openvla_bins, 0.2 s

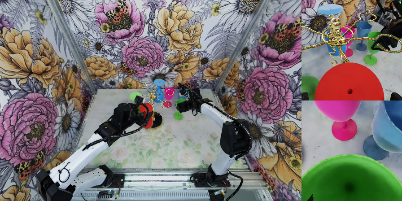R 230 41 936, -27 9 96, 90 -32 28, 78. L -37 52 707, 55 -32 77, 81 45 -38, 93. Camera 878, 0 -65 -76

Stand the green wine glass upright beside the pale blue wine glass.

128 131 130 127 128 126 103 131 130 135 126 127 129 254
